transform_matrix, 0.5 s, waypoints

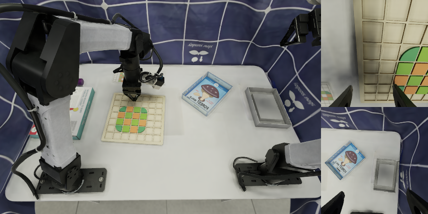R 280 -350 304, 46 3 -89, 3 -100 -1, 92. L 317 131 47, -3 1 -100, -100 4 3, 58. Camera -105 57 571, 56 -4 -83, -4 -100 3
right matrix: 0.887 0.034 0.460 0.280 0.024 -0.999 0.027 -0.350 0.461 -0.012 -0.887 0.304; gripper: 0.092
left matrix: -0.041 -0.999 -0.033 0.317 -0.999 0.041 0.014 0.131 -0.013 0.033 -0.999 0.047; gripper: 0.058

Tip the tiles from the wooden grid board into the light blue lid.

left matrix: -0.087 -0.996 -0.017 0.324 -0.996 0.087 0.012 0.122 -0.010 0.018 -1.000 0.040; gripper: 0.057
